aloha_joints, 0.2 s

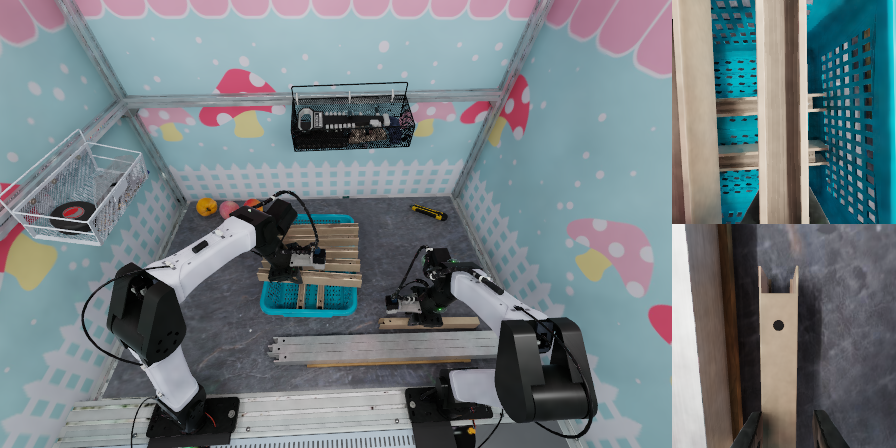R joints 0 77 42 -53 -19 -89, 200 -250 48, 1 31 -95, 100 -1 0, 31. L joints -32 104 89 -66 21 63, 289 59 138, -7 -39 -92, -99 10 3, 19. Camera -90 -22 795, 65 -3 -76, -4 -100 1
[-0.550, 1.813, 1.558, -1.151, 0.372, 1.093, 0.21, 0.006, 1.347, 0.730, -0.934, -0.323, -1.548, 0.33]

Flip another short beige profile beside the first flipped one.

[-0.528, 1.749, 1.613, -1.202, 0.449, 1.030, 0.00, -0.010, 1.335, 0.878, -1.109, -0.402, -1.498, 0.33]
